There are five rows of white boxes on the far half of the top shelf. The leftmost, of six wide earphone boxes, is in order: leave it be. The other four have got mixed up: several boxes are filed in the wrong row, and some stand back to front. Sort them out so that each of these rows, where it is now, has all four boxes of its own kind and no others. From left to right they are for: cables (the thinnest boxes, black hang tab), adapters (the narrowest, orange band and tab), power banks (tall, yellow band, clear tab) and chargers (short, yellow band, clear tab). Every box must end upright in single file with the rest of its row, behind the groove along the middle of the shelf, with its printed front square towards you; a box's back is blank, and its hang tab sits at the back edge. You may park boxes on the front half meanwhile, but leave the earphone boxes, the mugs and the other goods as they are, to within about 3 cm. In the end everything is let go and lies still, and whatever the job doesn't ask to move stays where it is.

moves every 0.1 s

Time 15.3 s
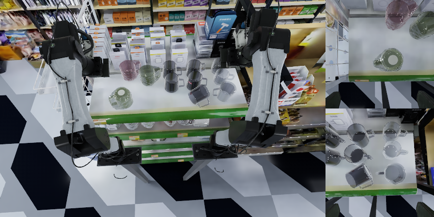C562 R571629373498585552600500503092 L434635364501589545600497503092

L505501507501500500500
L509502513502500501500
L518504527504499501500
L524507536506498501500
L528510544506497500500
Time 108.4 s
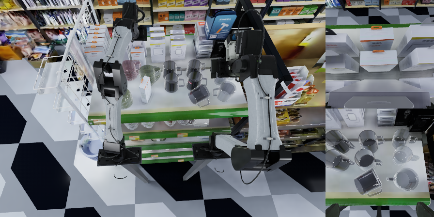C562 R563635369495576565600502506092 L464659448501574567600498501080

L501403483522499501500
L500412481520499501500
L500421473516499501500
L500424465513500501500
L509437454506499501500
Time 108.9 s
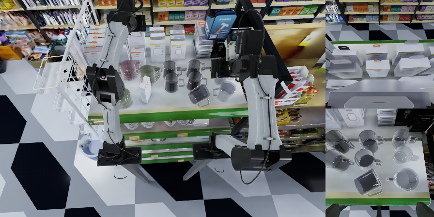C562 R563635369495576565600502506092 L465636441501565576600498501080

L518448446502499501500
L539462457504498500500
L552471472507497499500
L557484484508496498500
L554494492507494498500
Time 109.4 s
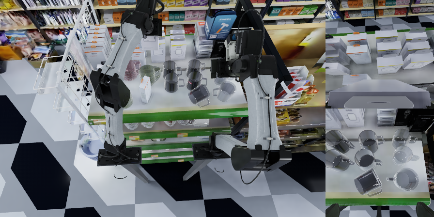C562 R563635369495576565600502506092 L487632427503567574600499497080

L533509513506493499500
L516522532504492500500
L502532537501493500500
L493530532500494500500
L490521524500495498500
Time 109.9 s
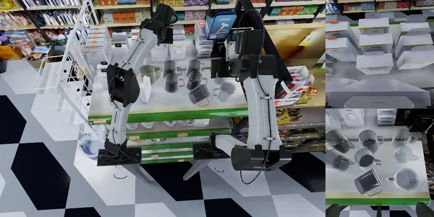C562 R563635369495576565600502506092 L496651435499571570600501500080

L490518520499496498500
L493522517497497498500
L497526517496498498500
L498522515498499497500
L498515514501499497500
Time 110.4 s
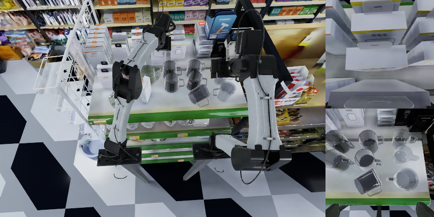C562 R563635369495576565600502506092 L494668439498579562600501501080

L497506511504498497500
L495509506503498498500
L494506502
L494494502503498499500
L494482505505498499500
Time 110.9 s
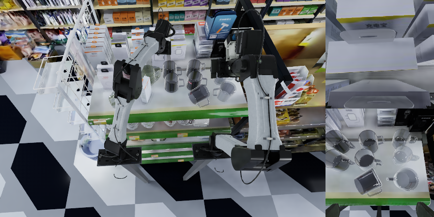C562 R563635369495576565600502506092 L495676440499580560600500501080

L495479506506498499500
L495479506505498499500
L494479506505498499500
L495478506506498499500
L495478507506498498500
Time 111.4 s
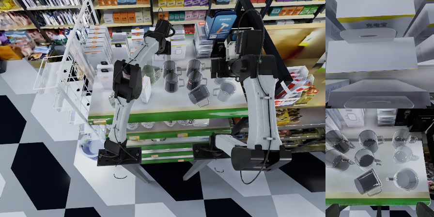C562 R563635369495576565600502506092 L494676440499580560600500501080

L495478506506498499500
L495478506506498499500
L495478506506498499500
L495478506506498499500
L495478506506498499500
L495479506506498499500
L495480505505498499500
L496481503504499499500
L497481503504499499500
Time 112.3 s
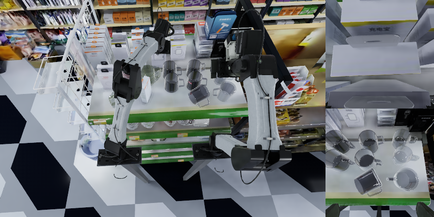C562 R563635369495576565600502506092 L494676441499579561600500502080

L498481502504499499500
L499481502504499499500
L499481502504499499500
L499481502504499499500
L499481502504499499500
L499481502504499499500
L499482502504500499500
L499483502504500499500
L499485501503500499500
L499486501503500499500
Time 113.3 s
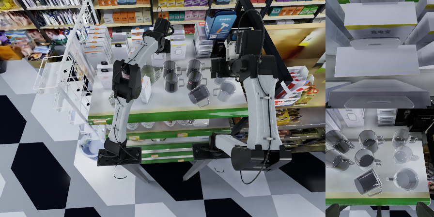C562 R563635369495576565600502506092 L493675441499578562600499503080

L499486501503500499500
L499487501503500499500
L499497499
L499508498501500499500
L497513494500500500500
L496517491
L497515492
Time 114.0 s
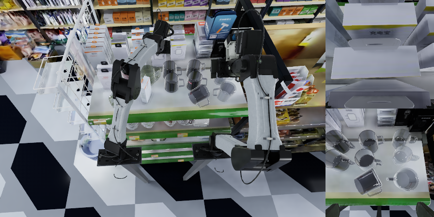C562 R563635369495576565600502506092 L494676441500576564600498503080

L497508493
L498505494
L498505494
L498505495499500501514
L498505495499500501512
